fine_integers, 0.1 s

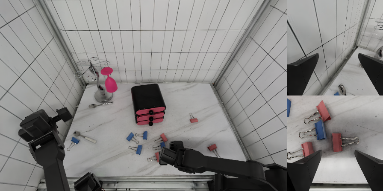R 147 -111 49, 41 0 -91, -1 -100 0, 70. L 266 513 282, 75 59 -31, 62 -79 0, 86. Camera -41 58 802, 64 0 -77, 0 -100 0
14689,-11082,4906,-30728,133,-6519,7026,26592,51255,28189,-21506,-7392,-15517,8600

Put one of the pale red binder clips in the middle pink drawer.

14690,-11085,5217,-30711,115,-6524,6829,26593,51248,28194,-21499,-7387,-15519,8600
